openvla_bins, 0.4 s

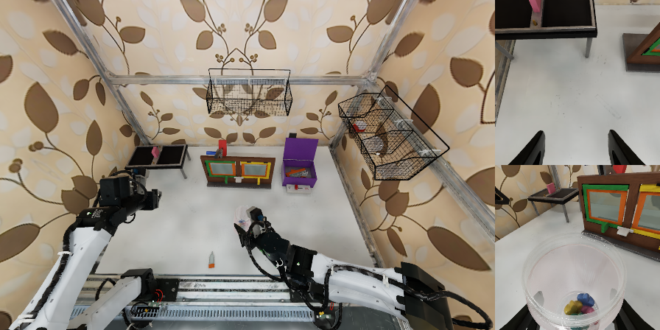R -13 205 649, -62 -39 68, 78 -37 50, 64. L -368 113 686, 1 -9 100, 100 1 -1, 59. Camera 801, 0 -63 -78

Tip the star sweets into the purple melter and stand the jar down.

158 105 131 115 123 131 153 128 128 128 128 128 128 156
